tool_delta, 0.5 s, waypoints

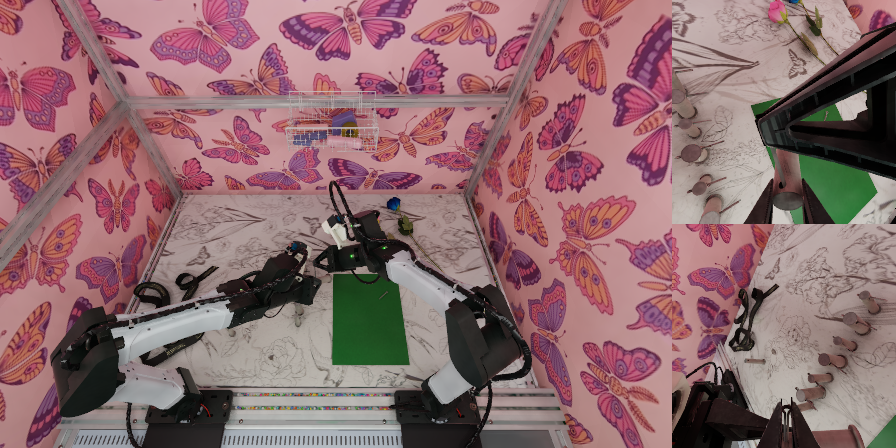R -54 696 433, -83 54 17, 55 70 45, 6. L -58 724 390, 55 64 54, 84 -39 -39, 19. Camera 882, 0 78 63, 100 1 0

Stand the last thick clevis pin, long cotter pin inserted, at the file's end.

R491497502498501487494 L496497500500499514481
